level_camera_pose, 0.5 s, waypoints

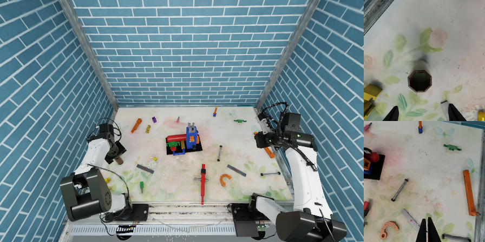R 357 604 399, -14 79 60, 97 0 23, 0. L -363 749 378, -16 97 20, 68 -4 73, 57. Camera 861, 0 77 64, 100 1 0
R589651350486579560597500523000 L409687344484597520568496573057

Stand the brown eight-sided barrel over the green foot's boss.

L408689344482597518566498575058
